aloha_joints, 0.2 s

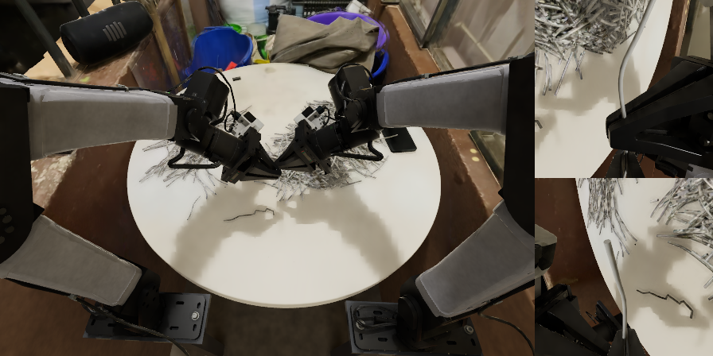R joints 18 92 55 -29 -50 30, 275 1 122, 0 81 -58, -2 -58 -81, 3. L joints -19 84 48 -28 51 -32, 246 12 128, 0 -81 -58, 2 -58 81, 5. Camera -84 -2 549, 60 5 -80, 5 -100 -3
[-0.334, 1.474, 0.842, -0.497, 0.884, -0.557, 0.05, 0.311, 1.613, 0.954, -0.503, -0.870, 0.516, 0.03]

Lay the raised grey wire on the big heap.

[-0.335, 1.476, 0.847, -0.503, 0.893, -0.551, 0.04, 0.312, 1.614, 0.954, -0.502, -0.870, 0.517, 0.00]
